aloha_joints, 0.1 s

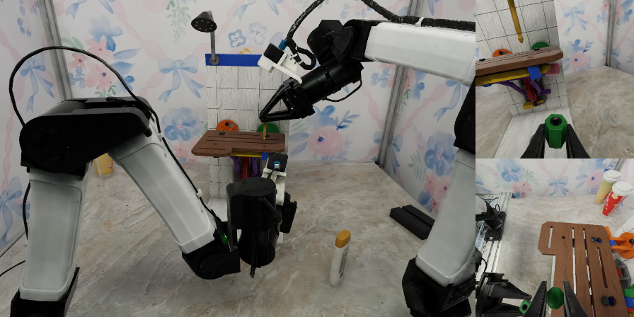R joints 21 87 94 -60 -47 -47, 282 -57 322, 10 83 -54, 99 -10 3, 16. L joints -81 107 43 67 -67 12, 218 -65 182, 97 -23 0, -23 -96 -16, 19. Camera -317 18 484, 92 -2 -40, -2 -100 1
[-1.409, 1.872, 0.759, 1.164, -1.174, 0.212, 0.21, 0.371, 1.511, 1.633, -1.048, -0.823, -0.813, 0.18]

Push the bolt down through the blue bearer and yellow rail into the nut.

[-1.409, 1.872, 0.759, 1.164, -1.174, 0.212, 0.07, 0.357, 1.547, 1.648, -1.057, -0.801, -0.812, 0.01]
